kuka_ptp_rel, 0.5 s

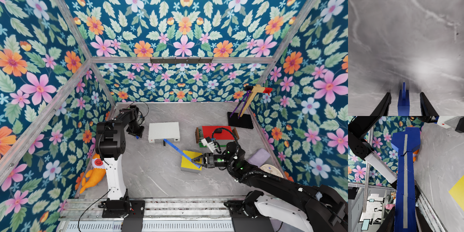R joints 32 66 19 32 -53 59, 180 -36 186, 7 98 -17, 29 -19 -94, 25. L joints 1 126 94 -57 1 17, 420 316 17, 0 0 -100, -27 -96 0, 42. Camera -44 63 804, 63 0 -77, 0 -100 0

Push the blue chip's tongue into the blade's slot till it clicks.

R: GRIP(0.0)
L: PTP_REL {A1 0.58, A2 -0.54, A3 -0.77, A4 0.21, A5 0.00, A6 0.59}
